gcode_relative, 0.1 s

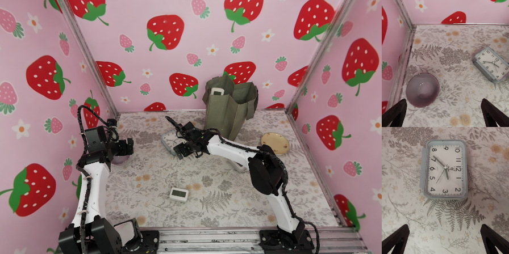R 392 103 106, 46 36 -81, 59 -81 -2, 95. L 339 377 229, 76 0 -65, 0 -100 0, 95. Camera -135 56 886, 65 2 -76, 0 -100 -2

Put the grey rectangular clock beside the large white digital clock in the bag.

T1 G91 G1 X0.1 Y-0.3 Z0.6 A0.0 B0.0 C0.0 S95.2
T2 G91 G1 X0.0 Y0.0 Z0.0 A0.0 B0.0 C0.0 S95.2
